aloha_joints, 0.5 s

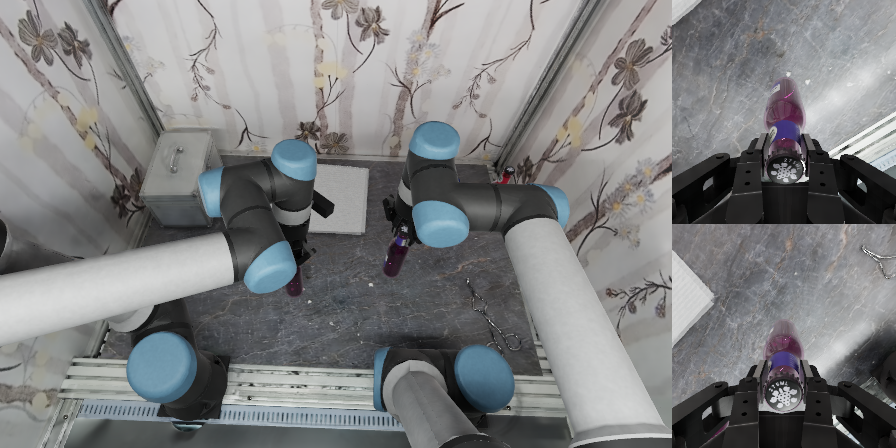R joints -180 -118 126 -98 -90 44, 290 -169 249, 1 0 -100, -69 -72 0, 29. L joints -243 -109 124 -96 -94 -23, 241 90 214, -13 11 -98, -64 -77 0, 28. Camera -141 -14 935, 55 0 -83, 3 -100 2
[-4.244, -1.896, 2.162, -1.671, -1.640, -0.400, 0.33, -3.137, -2.060, 2.193, -1.713, -1.570, 0.765, 0.34]

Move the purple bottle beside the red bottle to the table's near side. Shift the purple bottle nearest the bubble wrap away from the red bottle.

[-4.240, -1.893, 2.222, -1.735, -1.639, -0.396, 0.72, -3.044, -2.137, 2.378, -1.813, -1.570, 0.855, 0.00]
